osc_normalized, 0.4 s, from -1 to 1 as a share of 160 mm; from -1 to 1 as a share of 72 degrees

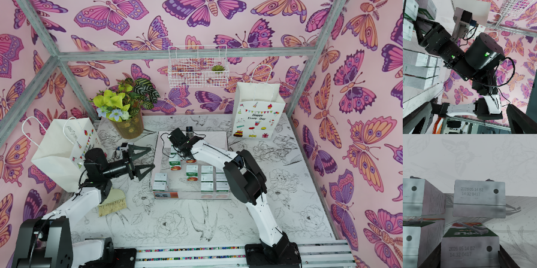R 430 -2 77, 55 -3 -84, -2 -100 3, 50. L 301 147 237, 39 -92 -8, 17 -1 98, 91. Camera -133 -40 919, 62 -1 -78, -3 -100 -1

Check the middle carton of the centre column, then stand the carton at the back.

[0.001, 0.002, -0.001, 0.003, 0.002, 0.001, 0.15, 0.002, 0.002, -0.001, 0.000, 0.000, 0.000, -0.99]
